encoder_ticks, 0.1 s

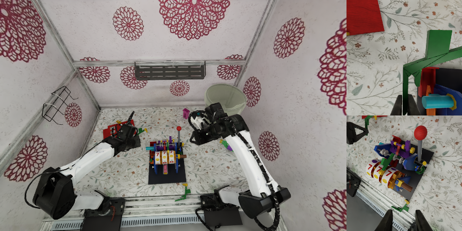R joints 16 75 92 -85 -24 -2, 225 -167 305, 24 47 -85, 44 -83 -34, 30. L joints -27 81 54 -30 -7 -33, 322 161 137, 54 -14 -83, 6 -98 21, 6. Camera -116 -46 884, 65 -3 -76, -4 -100 0
2233,2898,3090,1082,1780,2031,30,1740,2966,2660,1704,1967,1677,6

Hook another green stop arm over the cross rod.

2288,2905,3131,1087,1703,2034,29,1687,2868,2598,1772,1954,1718,0
